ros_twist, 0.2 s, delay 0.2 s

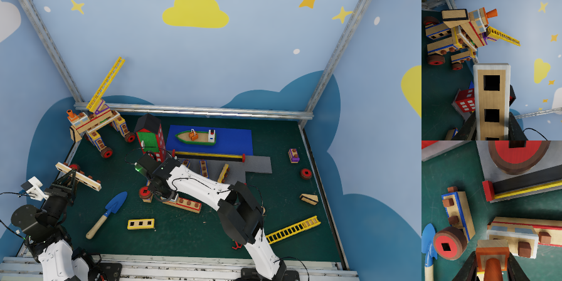R 272 87 95, 25 17 -95, -22 -95 -22, 30. L 258 375 217, 99 -13 4, -7 -25 97, 31. Camera -115 -76 901, 62 -1 -78, 3 -100 3

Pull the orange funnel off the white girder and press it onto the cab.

right_twist: {linear: {x: -0.010, y: -0.008, z: 0.000}, angular: {x: 0.00, y: 0.00, z: 0.00}}
right_gripper: {position: 0.000}
left_twist: {linear: {x: 0.000, y: 0.000, z: 0.000}, angular: {x: 0.00, y: 0.00, z: 0.00}}
left_gripper: {position: 0.000}
